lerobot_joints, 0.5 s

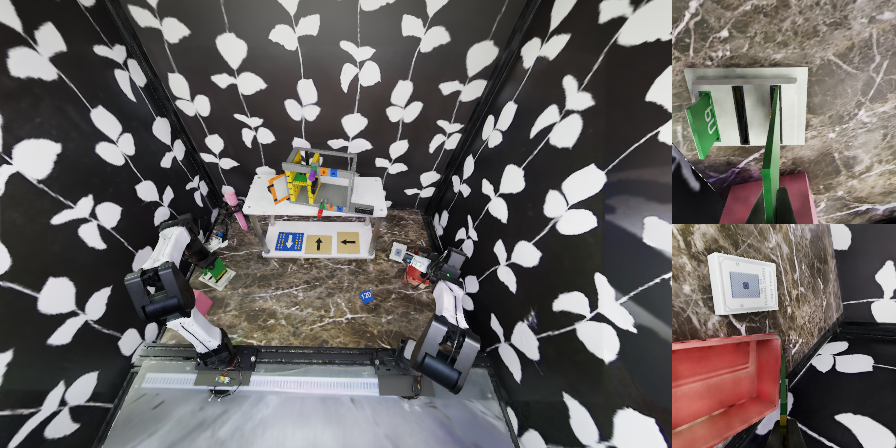R joints -28 72 42 -12 -20 -92, 339 -420 141, 77 -3 -63, 60 -30 74, 3. L joints 22 100 82 -72 -1 46, 292 426 121, 1 0 -100, -41 -91 0, 3. Camera -125 -57 908, 64 0 -77, 2 -100 2
{"right_j1.pos": -28.2, "right_j2.pos": 72.0, "right_j3.pos": 41.7, "right_j4.pos": -12.0, "right_j5.pos": -20.4, "right_j6.pos": -91.5, "right_grip.pos": 3, "left_j1.pos": 21.6, "left_j2.pos": 99.7, "left_j3.pos": 82.4, "left_j4.pos": -72.2, "left_j5.pos": -0.7, "left_j6.pos": 46.4, "left_grip.pos": 3}

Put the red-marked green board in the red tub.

{"right_j1.pos": -28.3, "right_j2.pos": 71.7, "right_j3.pos": 40.2, "right_j4.pos": -11.2, "right_j5.pos": -21.5, "right_j6.pos": -92.7, "right_grip.pos": 0, "left_j1.pos": 21.6, "left_j2.pos": 99.7, "left_j3.pos": 82.4, "left_j4.pos": -72.2, "left_j5.pos": -0.7, "left_j6.pos": 46.4, "left_grip.pos": 0}
